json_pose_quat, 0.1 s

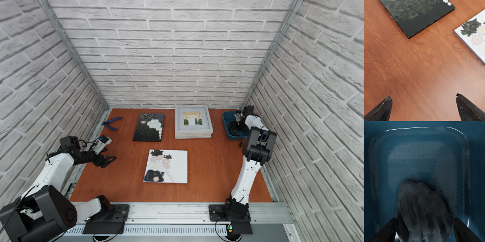R 512 -465 30, 38 -1 -93, -5 -100 0, 74. L 264 343 123, 50 -38 -78, -60 -80 1, 82. Camera -45 -57 802, 63 -1 -78, 0 -100 1
{"right": {"position": [0.512, -0.465, 0.030], "rotation": [0.002, 0.981, -0.024, 0.192], "gripper": 0.074}, "left": {"position": [0.264, 0.343, 0.123], "rotation": [0.110, 0.895, -0.296, 0.316], "gripper": 0.082}}

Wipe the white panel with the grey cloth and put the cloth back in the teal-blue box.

{"right": {"position": [0.510, -0.465, 0.069], "rotation": [0.003, 0.981, -0.024, 0.193], "gripper": 0.067}, "left": {"rotation": [0.109, 0.895, -0.296, 0.315]}}
